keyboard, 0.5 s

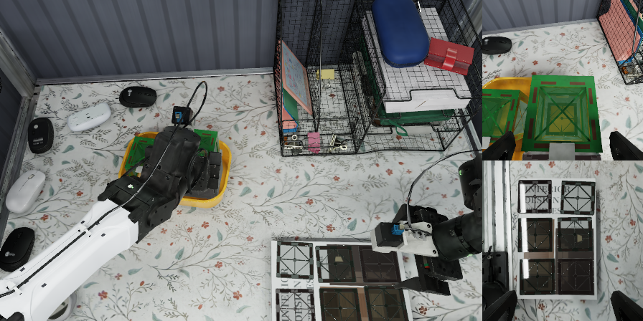R 256 687 193, -49 87 0, 1 1 100, 88. L -109 690 397, 10 66 75, 99 -1 -13, 89. Camera 864, -1 87 49, 100 1 0

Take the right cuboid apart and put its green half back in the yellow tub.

L> d1 f34 w13 k1
